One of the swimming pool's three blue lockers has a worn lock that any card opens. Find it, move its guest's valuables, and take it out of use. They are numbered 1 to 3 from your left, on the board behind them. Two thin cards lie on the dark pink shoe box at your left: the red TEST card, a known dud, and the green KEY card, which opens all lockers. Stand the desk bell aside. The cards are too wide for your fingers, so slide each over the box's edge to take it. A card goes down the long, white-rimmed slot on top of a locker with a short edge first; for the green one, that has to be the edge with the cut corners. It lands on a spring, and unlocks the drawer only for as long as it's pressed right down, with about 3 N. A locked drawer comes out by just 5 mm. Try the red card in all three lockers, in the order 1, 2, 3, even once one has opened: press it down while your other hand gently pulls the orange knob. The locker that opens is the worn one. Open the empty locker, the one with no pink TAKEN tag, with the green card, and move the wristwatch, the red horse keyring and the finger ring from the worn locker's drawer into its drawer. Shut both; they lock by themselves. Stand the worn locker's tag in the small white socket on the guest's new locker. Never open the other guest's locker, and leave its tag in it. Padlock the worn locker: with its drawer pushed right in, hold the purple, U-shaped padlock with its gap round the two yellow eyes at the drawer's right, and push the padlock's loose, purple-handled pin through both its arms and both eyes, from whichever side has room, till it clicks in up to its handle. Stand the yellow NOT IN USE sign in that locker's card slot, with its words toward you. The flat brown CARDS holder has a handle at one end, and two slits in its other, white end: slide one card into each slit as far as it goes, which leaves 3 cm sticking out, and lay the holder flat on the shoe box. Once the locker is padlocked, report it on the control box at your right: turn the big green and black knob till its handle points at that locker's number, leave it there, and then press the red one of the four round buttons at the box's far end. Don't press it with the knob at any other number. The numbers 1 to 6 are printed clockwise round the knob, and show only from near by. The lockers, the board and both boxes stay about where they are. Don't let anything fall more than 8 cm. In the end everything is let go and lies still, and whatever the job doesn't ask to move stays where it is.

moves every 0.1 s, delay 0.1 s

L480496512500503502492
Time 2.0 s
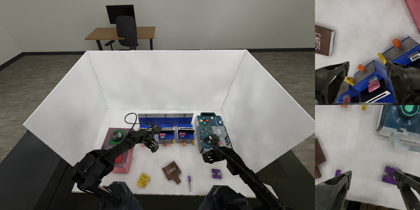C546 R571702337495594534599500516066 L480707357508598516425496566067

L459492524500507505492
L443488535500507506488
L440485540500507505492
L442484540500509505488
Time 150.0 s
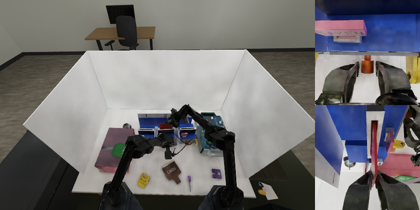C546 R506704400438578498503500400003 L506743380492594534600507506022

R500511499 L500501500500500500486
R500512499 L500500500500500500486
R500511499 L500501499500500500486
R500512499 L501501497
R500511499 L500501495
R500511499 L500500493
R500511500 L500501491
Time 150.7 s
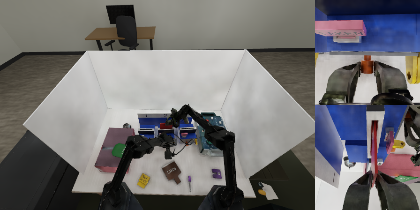C546 R506704400438578498503500400003 L506743379492593535600507505022

R500511499 L501501490
R500511499 L501501490
R500511499 L500500491
R500511499 L500500492
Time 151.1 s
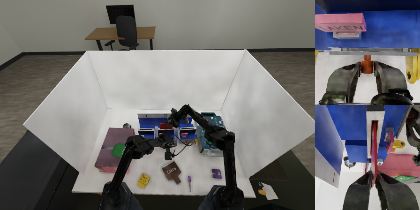C546 R506704400438578498503500400003 L506743379492593535600507505022

R500512499 L501501492
R500512499 L501500492
R500511499 L501500492
R500511499 L501501493
R500512499 L501500493
R500511499 L501500493
R500511499 L501501492
R500511499 L501501492
R500511499 L501501492
R500511499 L501500493
R500511500 L501501492
R500511499 L501500493
R500511499 L501500493
R500512499 L501501492
R500511499 L501500493
R500511499 L501501492
R500511499 L501500493
R499506500 L501500498
R499502501500499501498 L501500502
R500498500 L499500506
R500493501 L499501510
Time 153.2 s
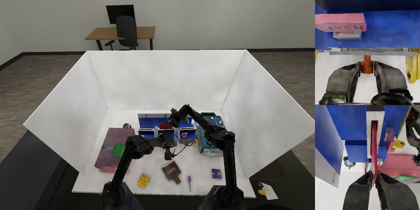C546 R506704400438578497504500400003 L506743379492594534600507505022

R499488501 L499500510
R499483502 L500501508
R499478503 L500501505
R498474502 L500500505
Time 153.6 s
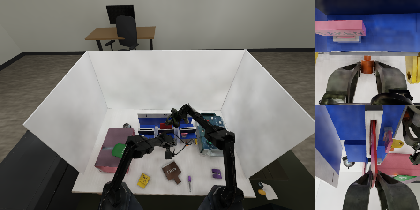C546 R506703400438578496504498400003 L506743380492594534600507505022

R499470502 L500501505500500500523
R498466502 L500500505500500500523
R498462502 L498500504500500500517
R497460502503500502498 L498502502
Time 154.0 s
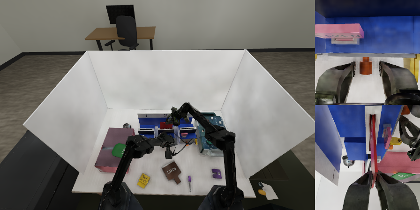C546 R507699400439579495504497400003 L506742380492594534600507505044

R497461500503500502498 L498501502
R498461499503500502498
R497466499503500502498 L500494499
R496472500503500503498 L500488497
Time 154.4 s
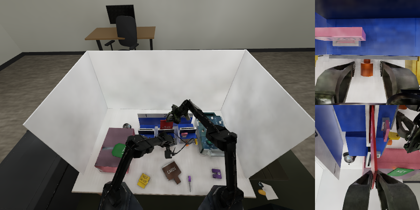C546 R508694400439579496504498400003 L506743381492594534600507505044

R495476500502500503498 L501485497
R495477500502500503498 L503481498
R495477500502500503498 L504483497
R495479499502500502498 L503485497
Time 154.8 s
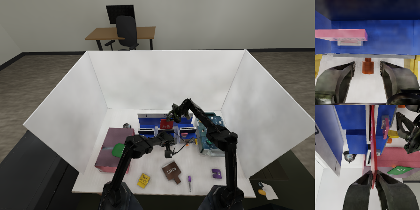C546 R508692400439579496504497400003 L506739380491594533600507506044

R494479499503500502498 L502487497
R494480499503500502498 L503488497
R495479500503500503498 L503489496
R495483500503499502498 L503488496
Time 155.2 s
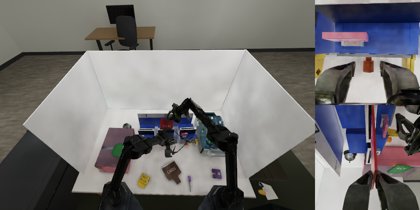C546 R508690400439579496503497400003 L506737380491594533600507506044

R496489501 L503490496
R496495500 L504492496
R497497499 L503494497
R498498500 L503494496
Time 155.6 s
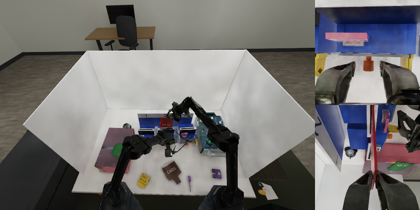C546 R507687400438578497503499400003 L506735380491594533600507506044

R498500500 L502496497
L501497499
hold
hold
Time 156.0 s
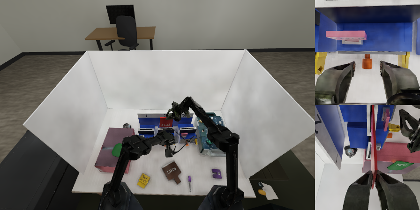C546 R507686400438578497504500400003 L507734380492594534600507505044

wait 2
R521495497 L513488490500500498500
R543490495 L526475480500501497500
R563491497 L542475479499502495500
R574498502 L551482484498501494500
R573503501498502500498 L557491493498500493500
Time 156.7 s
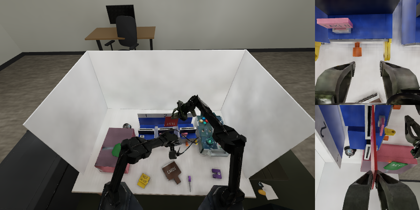C546 R523683399437578498505501400003 L518726373497594533600502504044

R569505498497501501498 L558501497497500494500
R564508497497501501498 L559506498497500494500
R560511498498502501498 L559508498496499494500
R539519497498502501498 L553513502497499494500
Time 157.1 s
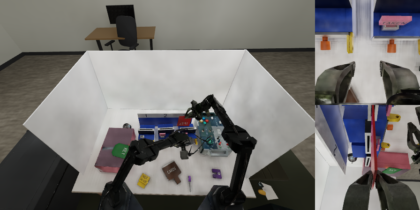C546 R543684399437577498505501400003 L535726371503596530600496504044

R520524497 L546518507497500495500
R505519496 L526525514498500496500
R501514496497500501498 L510528520
R502512496496500500498 L501520517
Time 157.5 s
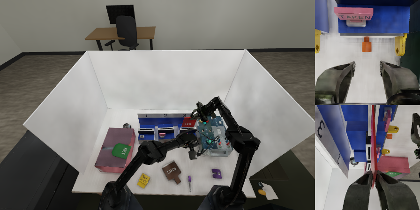C546 R550687400436577500503502400003 L549732371508596526600491503044

R502511496497500500498 L498510513
R502511496497500500498 L500504508
R502511496497500500498 L502502505
R502509497 L501503505
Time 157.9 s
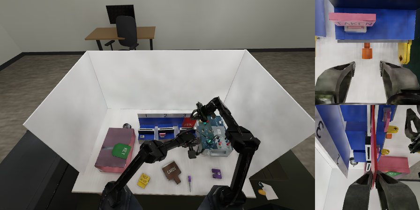C546 R550688399436577499503501400003 L549735374508596526600491504044

R501507499 L501502505
R501504499 L500502503
R502503499 L500501503
hold
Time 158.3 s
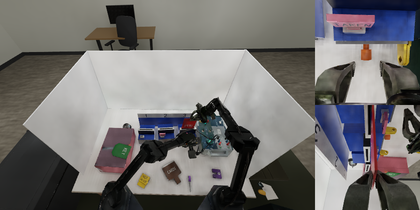C546 R550689398436577497503499400003 L549736375509596526599490504044

hold
hold
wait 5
L499510505
L499517511
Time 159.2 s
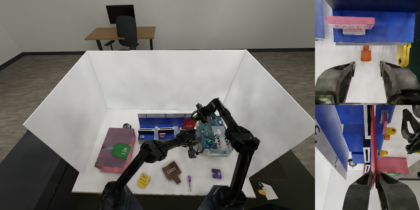C546 R550690398436577497503499400003 L549737375509596526599490504044

L498519512
L499515510
L501508505
L501504501
